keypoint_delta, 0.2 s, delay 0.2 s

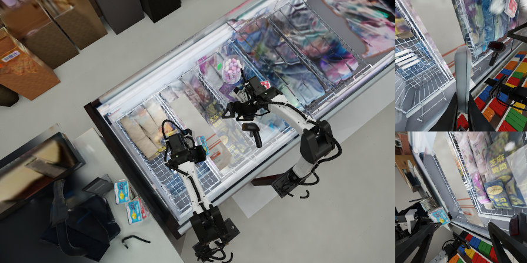R 154 1085 316, -63 74 -21, 75 66 7, 93. L 24 1092 158, 47 83 29, 82 -53 19, 15. Camera 1620, 0 97 23, 100 0 0

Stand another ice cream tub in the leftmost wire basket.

R571490552544567630551509489 L443549479447544422450520459
